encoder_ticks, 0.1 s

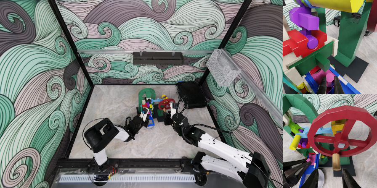R joints 46 59 36 -5 25 26, 283 -117 203, 88 27 -40, 20 -96 -21, 39. L joints -47 101 31 54 -11 -4, 325 4 104, 79 -55 -27, -57 -82 0, 13. Camera -126 57 887, 64 0 -76, 0 -100 0
2566,2715,2458,1994,2337,2346,39,1511,3200,2405,2657,1917,2008,13

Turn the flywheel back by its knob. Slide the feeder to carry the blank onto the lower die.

2566,2715,2458,1994,2337,2346,40,1511,3200,2405,2657,1917,2008,13
